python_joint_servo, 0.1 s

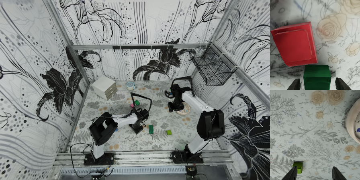R joints 11 98 79 -71 0 0, 304 -252 126, -1 -1 -100, 17 -98 0, 53. L joints -53 107 67 -51 3 -2, 193 50 23, -2 1 -100, -78 -63 1, 49. Camera -119 54 906, 64 0 -77, -2 -100 -1
right.servo_j([0.187, 1.713, 1.374, -1.248, 0.005, 0.002])
right.gripper.move(0.053)
left.servo_j([-0.933, 1.876, 1.166, -0.889, 0.044, -0.036])
left.gripper.move(0.049)

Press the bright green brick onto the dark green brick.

right.gripper.move(0.054)
left.servo_j([-0.928, 1.879, 1.160, -0.868, 0.044, -0.037])
left.gripper.move(0.048)
